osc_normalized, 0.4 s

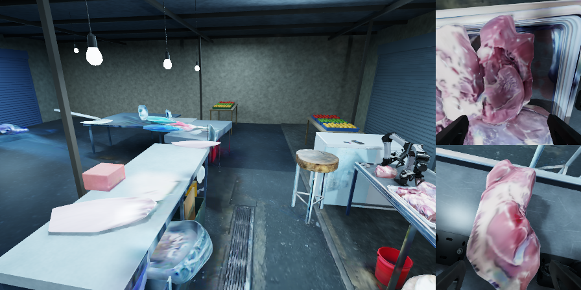R 20 -4 143, 59 8 -80, 20 -98 5, 91. L 110 488 170, 5 0 -100, -6 -100 -1, 91. Camera 1486 2550 1082, 17 -94 -30, -98 -18 0

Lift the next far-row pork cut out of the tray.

[0.000, 0.001, -0.003, -0.002, -0.005, -0.001, -1.00, 0.001, -0.002, -0.001, 0.000, 0.000, 0.000, -1.00]
